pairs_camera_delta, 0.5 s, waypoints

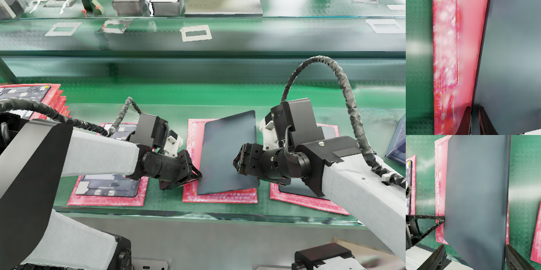R 109 73 559, -33 17 93, 92 28 28, 66. L -17 108 632, 65 29 70, 73 -50 -46, 11. Camera 573, -3 -64 -76

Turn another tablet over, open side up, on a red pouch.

R: position x=-86 y=-51 z=-49 rotation rx=+3.6 ry=-15.4 rz=+10.0 grip=-1 | L: position x=-7 y=+7 z=+0 rotation rx=-0.7 ry=-0.1 rz=+2.0 grip=-1
